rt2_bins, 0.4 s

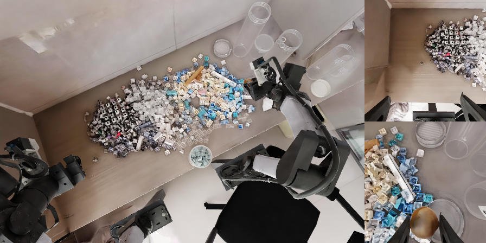R 292 -398 73, 66 4 -75, 3 -100 -3, 36. L 270 278 306, 45 1 -89, 0 -100 -1, 92. Camera 141 -10 829, 18 -9 -98, -46 -89 0

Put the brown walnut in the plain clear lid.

0 123 123 125 129 126 135 186 128 128 128 128 128 128 0
